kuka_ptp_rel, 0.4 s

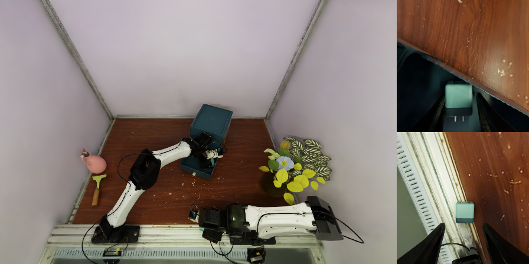R joints 85 54 30 -47 5 13, 29 -110 68, 9 32 -94, 95 -31 -1, 64. L joints -47 140 115 -41 16 34, 360 -128 32, 6 -47 -88, -99 -14 1, 51. Camera -113 -58 898, 63 0 -77, 1 -100 1

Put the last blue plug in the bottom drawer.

R: PTP_REL {A1 0.17, A2 -0.09, A3 -0.03, A4 -0.12, A5 0.05, A6 0.16}
R: GRIP(64.5)
L: PTP_REL {A1 -0.18, A2 -7.35, A3 -0.87, A4 1.91, A5 -2.75, A6 -5.86}
L: GRIP(50.8)
